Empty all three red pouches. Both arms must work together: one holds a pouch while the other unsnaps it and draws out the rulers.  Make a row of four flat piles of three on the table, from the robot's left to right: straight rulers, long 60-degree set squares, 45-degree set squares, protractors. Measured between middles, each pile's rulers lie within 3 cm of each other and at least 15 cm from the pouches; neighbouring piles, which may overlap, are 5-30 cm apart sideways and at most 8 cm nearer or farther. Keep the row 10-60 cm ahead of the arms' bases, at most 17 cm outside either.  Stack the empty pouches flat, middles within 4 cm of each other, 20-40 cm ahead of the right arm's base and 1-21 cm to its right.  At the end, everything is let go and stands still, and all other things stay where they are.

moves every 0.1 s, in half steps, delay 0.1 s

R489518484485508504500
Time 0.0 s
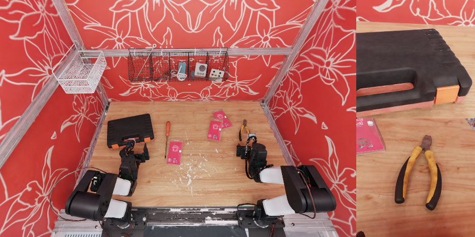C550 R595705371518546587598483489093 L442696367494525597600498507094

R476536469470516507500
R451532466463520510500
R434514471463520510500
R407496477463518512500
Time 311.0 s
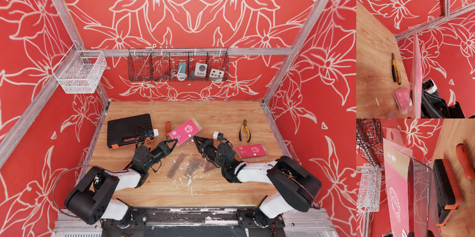C550 R518676366437511577506599491011 L496673360577501564526408470009

L504500498505500506500
L504500498505500506500
L504498498506500505500
L504500498505500504500
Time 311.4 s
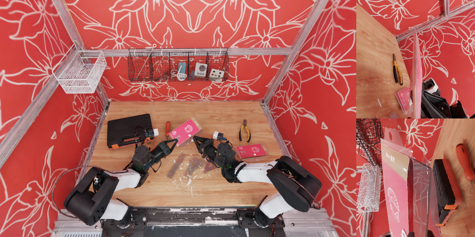C550 R518676366437511577506599492011 L496673360577501564528410467009

L504502498504500505500
L504500498505500506500
L504500498505500506500
L501498498506500505500
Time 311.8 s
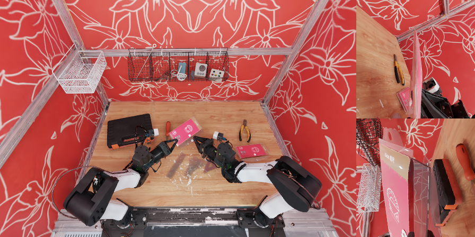C550 R518676366437511577506599492011 L496672359577501564530411465009

hold
L504498498
L504498498
hold
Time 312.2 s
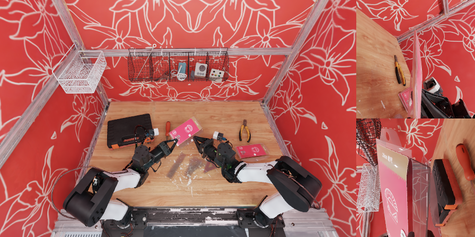C550 R518676366437511577506599492011 L496672359577501564531412463009

hold
hold
hold
hold
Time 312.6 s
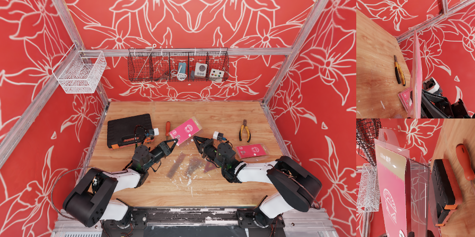C550 R518676366437511577506599491011 L496672359577501564531413463009

hold
hold
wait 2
L499500502488500486500
L496500502475500474500
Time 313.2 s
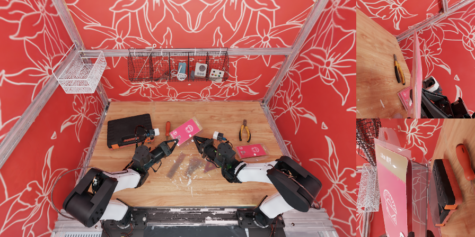C550 R518676366437511577506599492011 L496672359577501564531412464009

L495504504465500466500
L495506504463500462500
L496508502464502461500
L494508501464502461500
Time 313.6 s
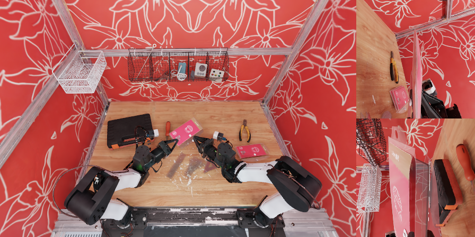C550 R518676366437510577506599492011 L496674360577502564519404480009

L493510500466500462500
L491510498466500462500
L492518497468500466500
L494524495470500473500
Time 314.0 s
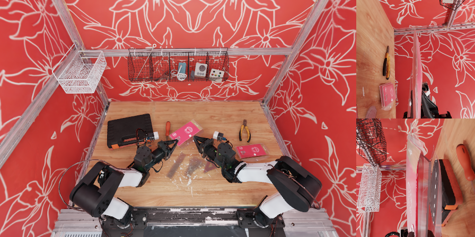C550 R518676366437510577506599492011 L496677361576502565506400496009

L492518494480500480500
L492512494488500486500
L492510494492500491500
L492508494495500494500
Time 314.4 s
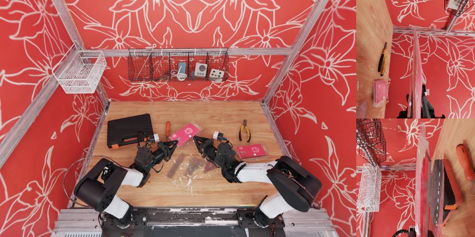C550 R518676366437510577506599492011 L496678361576502565498400505009

L492506494496500495500
L492506494496500495500
L494506495
L497504498
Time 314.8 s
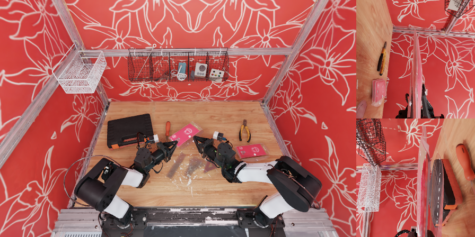C550 R518676366437511577506599491011 L495679360576501565496400506009

hold
hold
hold
R499500502502500501495
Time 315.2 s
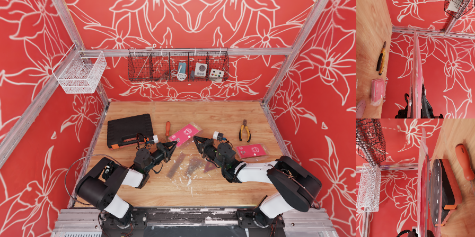C550 R518676366437511577506599491011 L495679360576501565495400507009

R499500502503500502495
R498504503502500501495
R498508503 L500506500
R498508503 L500506500
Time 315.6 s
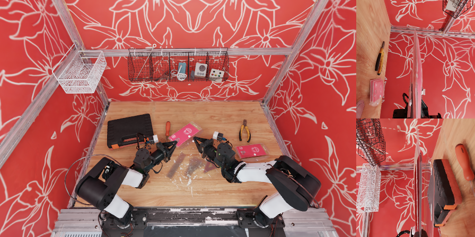C550 R518677366437511577506599491001 L495679360576500565495400506009

R499506502 L501504498
R506504492498500499500
R513504482
R524508471495500496500
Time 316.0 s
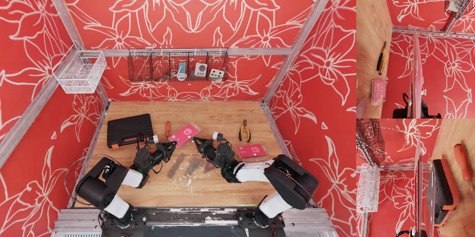C550 R519678365437511577507599491001 L495680360576502565496400508009

R533508462494500495500 L502496501
R545500446496500495500 L500494503
R554492435500500497500 L500494503
R549480442504500501500 L499496504
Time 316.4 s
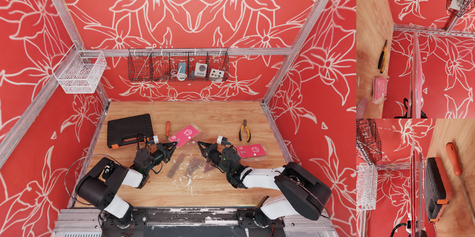C550 R525679357437514576508599489001 L495680360577502564496400507009

R537472458506500505500 L498496503
R517478480505500504500 L498498503
R509488492
R502494497
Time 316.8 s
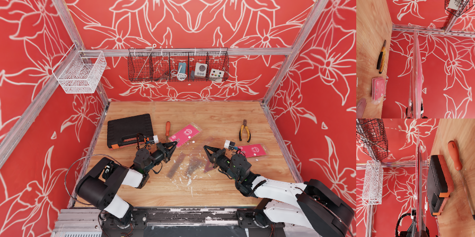C550 R530676352437511577506599491001 L495679360577501564495400507009

R501494498
R501490498
R501488498
R501488498
R500488500
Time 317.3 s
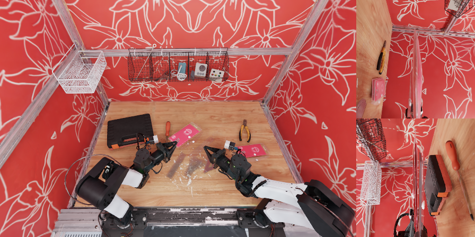C550 R530676352437511577506599491001 L495679360576501564495400507009

R500492500
R500496500
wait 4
R494532495491494488500
R486566489481488476500
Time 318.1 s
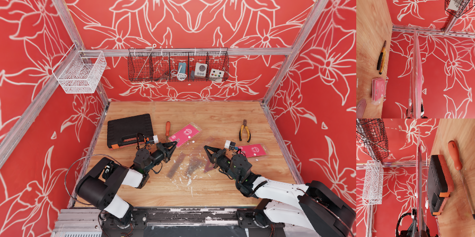C550 R530676352437511577507599491001 L495679360576501564495400507009

R476620485460484457500
R469664484443482442500
R433660480436476435500
R405640473435472434500
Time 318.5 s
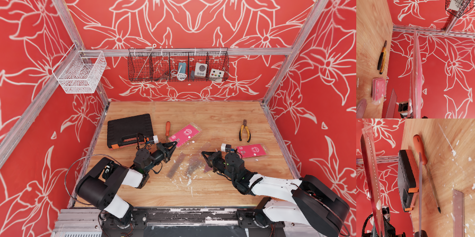C550 R525695351438542566530591471001 L495680360576501564496400507009

R365578483450470450500
R347536497463472462500
R386534499475482474500
R430548497480490480500
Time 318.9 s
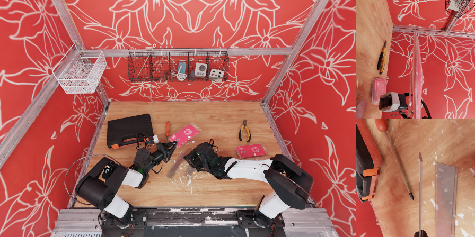C550 R499699352437562547551578464001 L495679360576501564496400507009

R485574486483496480500
R506578485483500482500
R506552489488500489500
R504534491490500493500
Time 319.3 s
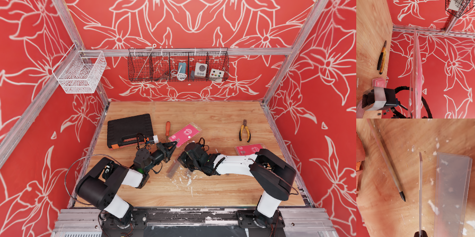C550 R497707351441569542557572461001 L495679360576501564496400507009

R502526491492500494500
R502526491492500494500
R503526492494500495500
R503526492494500495500
R503522492494500495500
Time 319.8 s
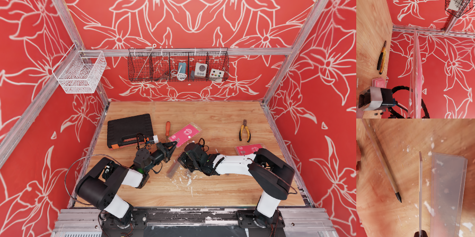C550 R497708351442570541557572460001 L495679360576501564496400507009

R502514494495500496500
R501508496
hold
hold
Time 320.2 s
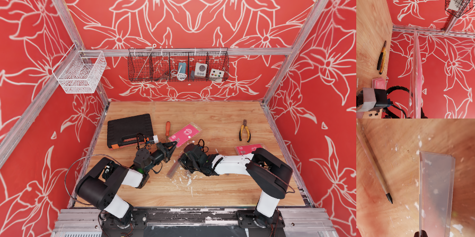C550 R498710350443572540559570459001 L495679360576501564495400507009

hold
hold
hold
R499498502500500500540
R499498502500500500540
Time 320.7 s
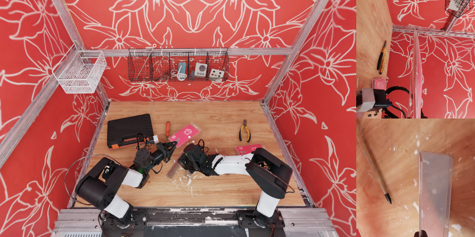C550 R498710350443572540559569459016 L495679360576501564495400507009

R499498502500500500524
R499496502
R499496502
R499496502
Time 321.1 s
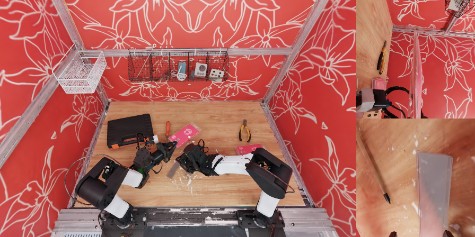C550 R498711350443572539559569458040 L495679360576501564495400507009

R496494502
R496494502
R504484498505500506500
R512478491508500509500
R544460491515504516500
R575436494521508526500
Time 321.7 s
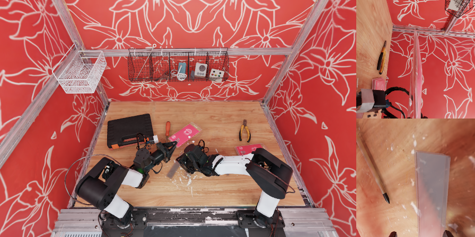C550 R500711348443572540559570459040 L495679360576501564495400507009

R615412514529522534500
R642400537534534538500
R630370540542538544500
R606346535547534548500
